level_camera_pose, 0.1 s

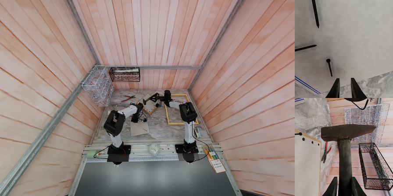R 48 710 575, -99 10 11, -9 -99 10, 21. L -121 843 367, -14 99 -7, -16 -9 -98, 17. Camera 878, 1 77 63, 100 -1 0
R512677394401510511491401510021 L470711342486599493484491402017

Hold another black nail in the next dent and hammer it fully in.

R512675393401510510491401511000 L473709347491600502483500401018
